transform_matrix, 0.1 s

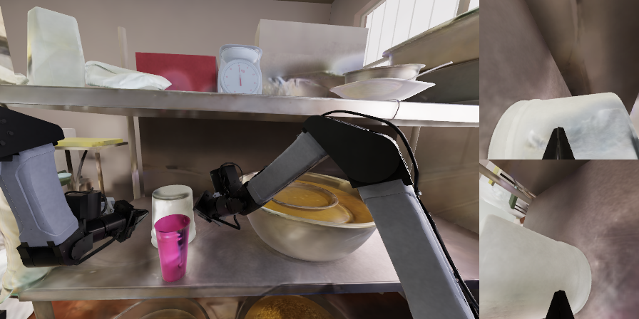R 407 90 105, 67 58 -46, 16 -73 -67, 0. L 404 273 101, 92 -35 -18, 5 -34 94, 0. Camera -140 -6 391, 98 -5 -19, -5 -100 3
right matrix: 0.722 0.164 0.672 0.407 -0.371 -0.728 0.577 0.090 0.584 -0.666 -0.464 0.105; gripper: 0.000
left matrix: 0.386 0.050 0.921 0.404 0.872 -0.345 -0.347 0.273 0.300 0.937 -0.177 0.101; gripper: 0.000

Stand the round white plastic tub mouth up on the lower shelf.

right matrix: 0.723 0.165 0.671 0.407 -0.373 -0.724 0.580 0.090 0.582 -0.669 -0.462 0.104
left matrix: 0.385 0.044 0.922 0.404 0.872 -0.345 -0.348 0.273 0.302 0.938 -0.171 0.102
